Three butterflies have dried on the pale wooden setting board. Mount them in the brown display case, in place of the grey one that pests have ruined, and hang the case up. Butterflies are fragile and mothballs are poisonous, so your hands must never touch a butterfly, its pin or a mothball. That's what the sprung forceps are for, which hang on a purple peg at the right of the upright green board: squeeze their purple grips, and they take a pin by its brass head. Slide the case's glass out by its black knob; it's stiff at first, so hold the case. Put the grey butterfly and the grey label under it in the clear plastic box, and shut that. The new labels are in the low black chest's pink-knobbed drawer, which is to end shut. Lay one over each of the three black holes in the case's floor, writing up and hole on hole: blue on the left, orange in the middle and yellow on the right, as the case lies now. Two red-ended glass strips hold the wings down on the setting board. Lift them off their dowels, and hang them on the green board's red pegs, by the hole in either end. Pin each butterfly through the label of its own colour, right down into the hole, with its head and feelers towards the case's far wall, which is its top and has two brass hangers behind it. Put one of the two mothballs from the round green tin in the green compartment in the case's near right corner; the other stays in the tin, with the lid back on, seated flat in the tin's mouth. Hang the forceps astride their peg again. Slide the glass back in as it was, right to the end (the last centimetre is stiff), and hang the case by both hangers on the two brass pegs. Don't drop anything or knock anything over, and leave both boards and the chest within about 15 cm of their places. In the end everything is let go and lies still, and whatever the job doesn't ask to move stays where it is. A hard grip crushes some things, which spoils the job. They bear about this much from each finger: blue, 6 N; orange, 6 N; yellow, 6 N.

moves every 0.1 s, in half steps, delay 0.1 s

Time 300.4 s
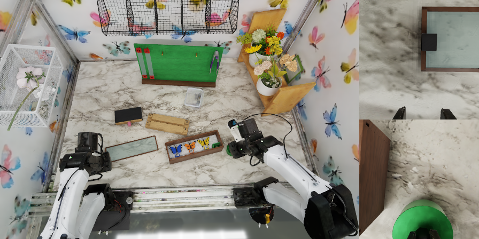C563 R557719325487594532593500536015 L419714307493597521597501525033

R502504496 L490486560513502502500
R502504496 L492488552511502501500
R502504496 L492490547509502500500
R502504496 L495490542509502500500
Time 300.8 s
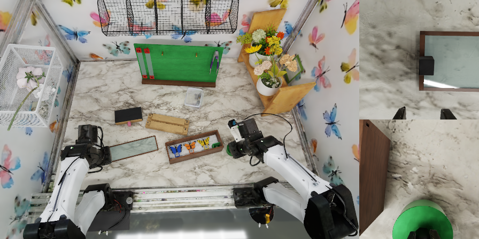C563 R557719325487594532593500536015 L418714313493597522597501526033

R502504496 L495490540508502502500
R502504496 L496490531508502502500
R502504496 L496492530506502501500
R502504496 L496494530506504501500
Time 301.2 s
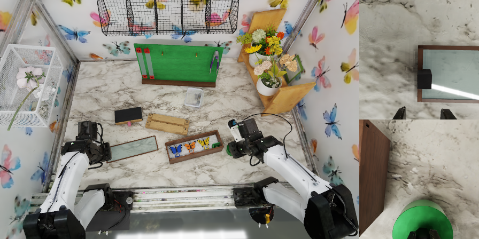C563 R557719325487594532593500536015 L418715316493597523597500526033

R502504496 L496496531506504501500
R502504496 L496494527506502501500
R503504495 L496490522506502501500
R503504495 L497490519
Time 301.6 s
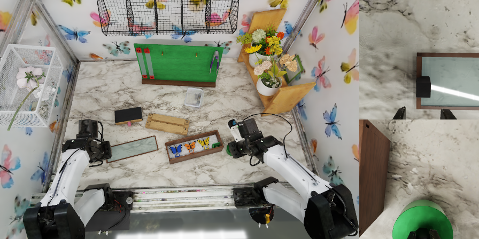C563 R557719325487594532593500536015 L418715318494597523597500525033

R503504495 L497490514
R503504495 L498492513
R503504495 L498492513
R503504495 L499492511
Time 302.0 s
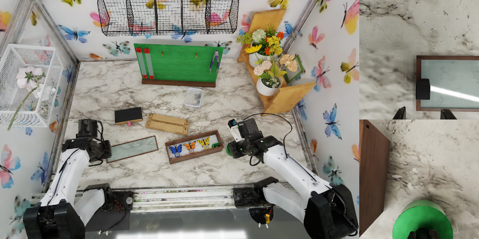C563 R557719325487594533593500536015 L418715319493597524597500525033

R503504495 L498494508
R503504495 L498498504
R503504495
R503504495
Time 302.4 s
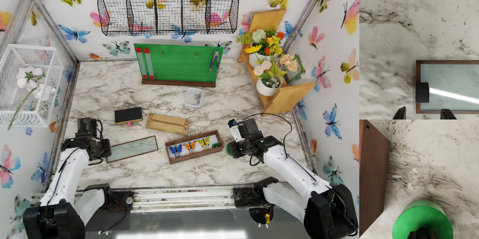C563 R557719325487594533593500536015 L417714320493597525597500524033

R503504495
R503504495
R503504495 L500512500
R503504495 L500522500
R503504495 L500534500
R503504495 L501542494
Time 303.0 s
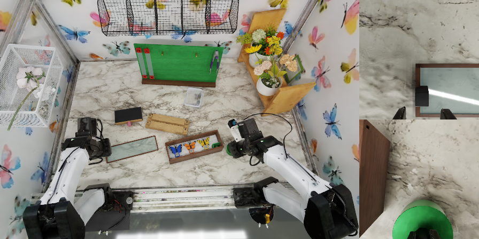C563 R557719325487594533593500536015 L417716321493596526597500524033

R503504495 L500538491
R503504495 L501530494
R503504495 L501528494
R503504495 L502530492
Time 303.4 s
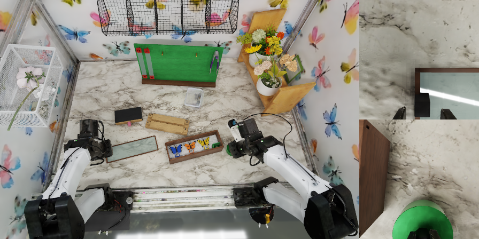C563 R557719325487594533593500536015 L417719321493596527597500524033

R503504495 L501532489
R503504495 L501532489
R503504495 L501528489
R503504495 L501522489
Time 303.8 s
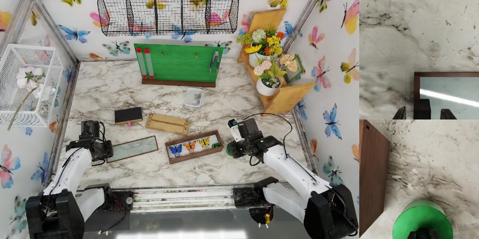C563 R557719325487594533593500536015 L417722321493596527597500524033

R503504495 L501516489
R503504495 L502514487
R503504495 L503516486
R503504495 L501516485
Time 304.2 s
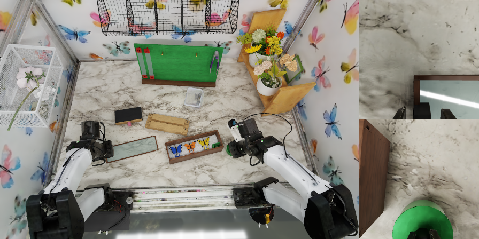C563 R557719325487594533593500536015 L417722321493596527597500524033

R503504495 L503512486
R503504495 L502506492
R503504495 L500502496
R503504495
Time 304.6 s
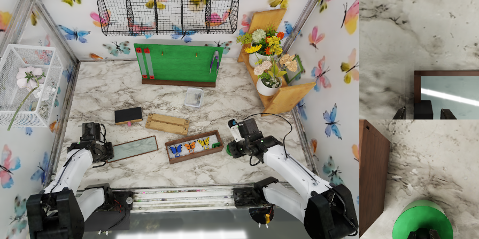C563 R557719325487594533593500536015 L417724320494597525597500524033

R503504495
R503504495
R503504495
R503504495
R503504495496502498523 L500500500500500500473
R503504495496502498523 L500500500500500500473
R503490495496502498518 L500490500500500500486
R504472493 L500478500500500500491
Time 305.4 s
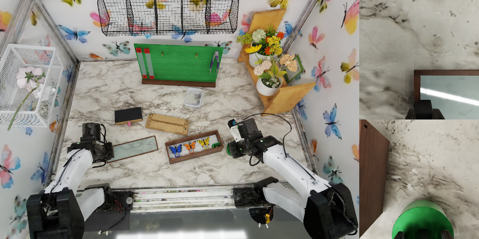C563 R557719325487594532593500536037 L417724320494597525597500524016

R503444495 L503462499500500500491
R501416498 L504446502502502501491
R483400507506490505500 L507432495
R467402508511478510500 L511428483505500503490
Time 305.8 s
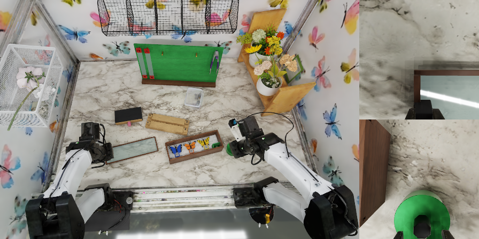C563 R557712325488595530593500536037 L417719318494597524597500524016

R454426502507464513500 L520438456
R442444495504452515500 L527448437498496499490
R432454497503446517540 L525462428496496498490
R426460501504442520540 L522468428496494498490
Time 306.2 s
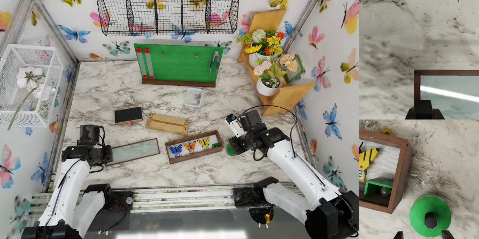C563 R552706325480594527586503551056 L421712311494596527598500522016

R422462504505440521538 L514476445496494498490
R421462505507440521518 L509482455496494500490
R418460508511440523510 L503486477497494501490
R417460510512440526500 L500488491
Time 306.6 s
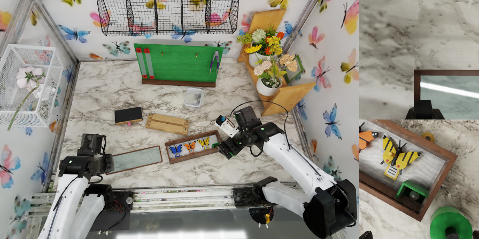C563 R542706324467593516567511574093 L424710302494597525598500522016

R416460512513440527500 L499488502
R416460512514440530500 L499486506504496500490
R416458512516440530500 L500486509507496499490
R417458510518440531500 L500486509507498499490
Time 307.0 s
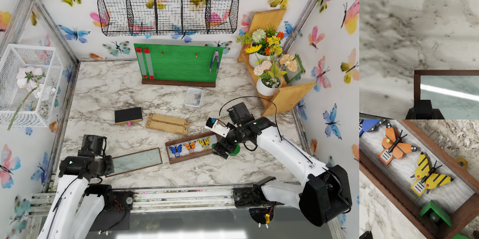C563 R534706324457590508547515587093 L423710302493597524597501523016

R415458509518440531500 L500488509
R416458507519440534500 L501490507
R416458507519442534500 L500496504
R417458505521442535500
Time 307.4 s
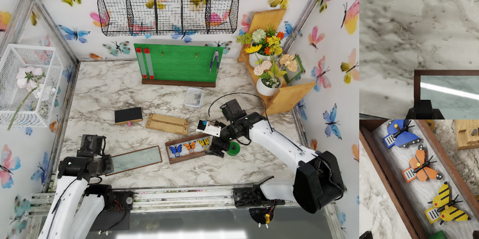C563 R525706325448585498522515596093 L423708303494596527597500524016

R419458504521444535500
R425458503519450534500
R436458502518458531500
R443458503517464529500
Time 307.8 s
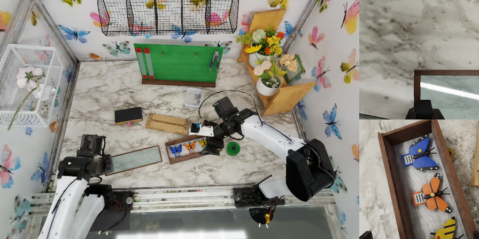C563 R517706325441580490498511599093 L423708303494596527597500524016

R450458502514470525500
R452460503513472524500
R454462502511474523500
R462464501510478521500
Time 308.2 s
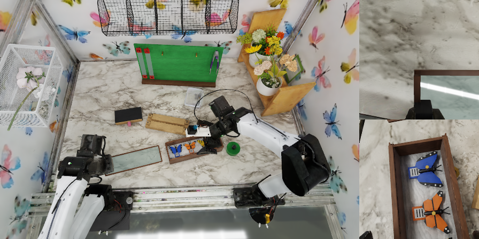C563 R513706325437577486485506599093 L423708303494596527597500524016

R462464501510480521500
R462462501510480521500
R463462502507484517500
R470462503505488516500
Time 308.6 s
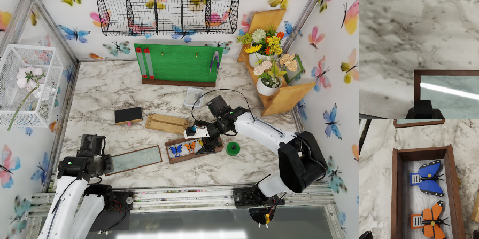C563 R511706325436575484479503598093 L423708303494596527597500524016

R475464501504490515500
R478464500504492513500
R478466500503494513500
R479466501503494513500
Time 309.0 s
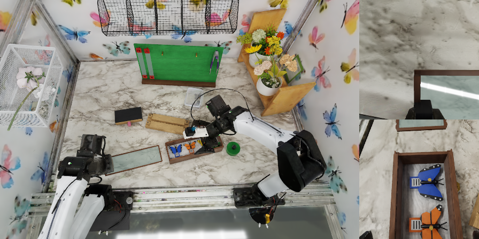C563 R509704325435574483477502597093 L423708303494596527597500524016

R482470500502494510500
R489480499501496507500
R495490497
R500498496
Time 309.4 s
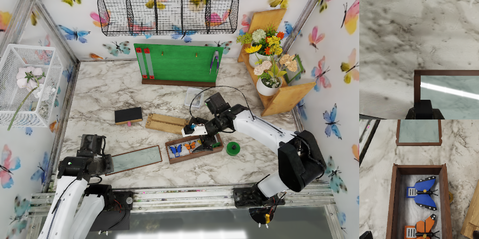C563 R507701326432571483475499597093 L423708303494596527597500523016

hold
hold
hold
L511502501
L521504504498498499490
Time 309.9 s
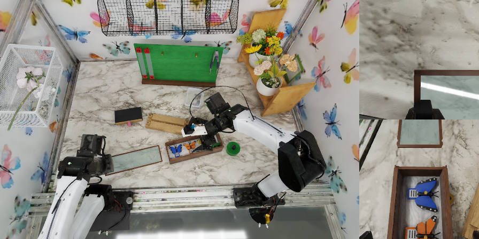C563 R507701325432571483475500597093 L424708303494596527597500523016

L526506506
L519506507497492501490
L514504507500488500490
L508502506502488501490
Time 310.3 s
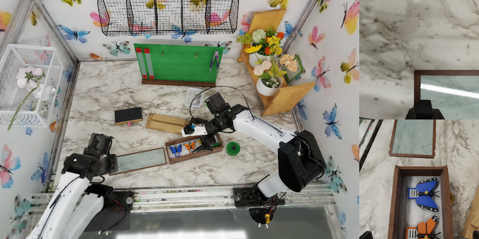C563 R507701325432571482475500597093 L429709304495597525598500519016

L508500506502488501490
L508500506502488501490
L510502507501490503490
L505500507502490501490
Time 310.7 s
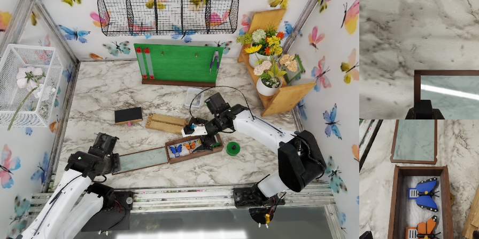C563 R507701325432571483475500597093 L431710304495597525598500520016

L499498506502490501490
L496496504502490501490
L494496504502492501490
L494496504502494501490
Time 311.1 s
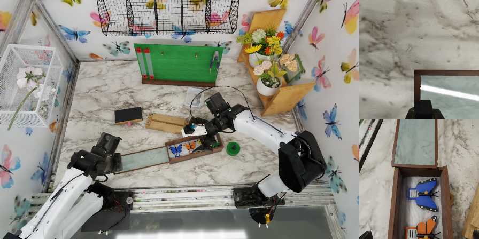C563 R507701325432571483475499597093 L432710304495597525598500521016

L495496502504494502490
L496496503504494502490
L496496503
hold
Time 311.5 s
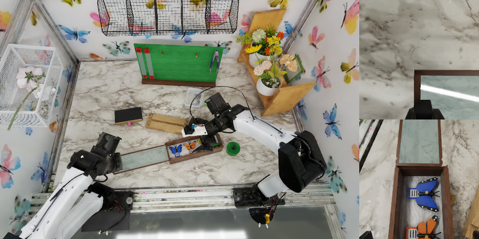C563 R507701325432571483475500597093 L431710305494596526597500524016

hold
hold
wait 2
R509506504503502495500 L501506498
R516512508504502488500 L501510498497502501490
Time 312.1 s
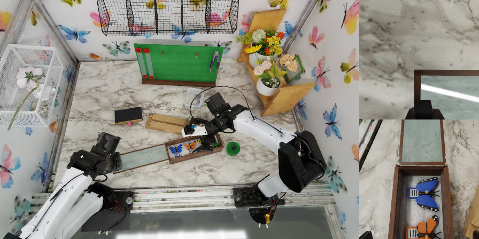C563 R508701325432571483475500597093 L431709305493596526597500525016

R530520508505502480500 L499512497
R539526511506502474500 L499516497
R545528513506500470500 L499514497
R546528516507500468500 L500516496
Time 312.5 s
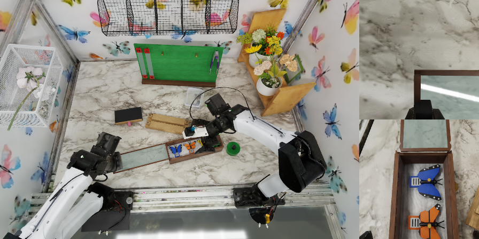C563 R513705325442580484475501597093 L431709306494596527597499525016

R540524518507500472500 L507516495
R535520520507502477500 L513516496
R524514519505502485500 L517516497
R514508516503502490500 L519514498
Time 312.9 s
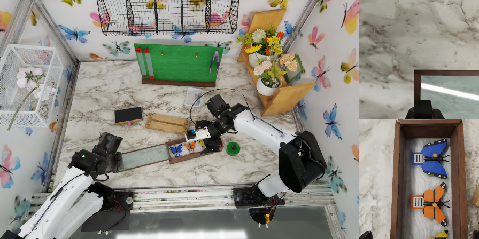C563 R517708325450586487475500597093 L433710306494596528597499524016

R508504515503500495500 L523514498
R504502513 L529512501497500501490
R502502514 L538508504
R502500514 L542506505
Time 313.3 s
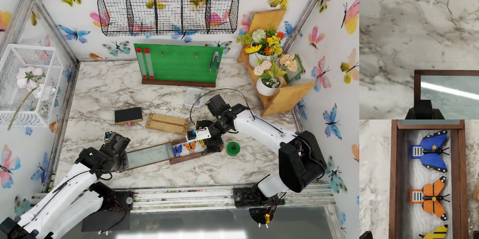C563 R518708326452587488475500597093 L439710307495596528597499523016

R501500512 L532506503
R500502509 L526506502
L519510498495496502490
L517508497495498502490
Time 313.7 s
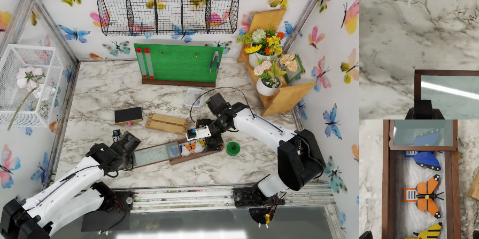C563 R518708327452587488475500597093 L444710309495596527597499523016

L516508499
L511508496
L511508496
L508508497
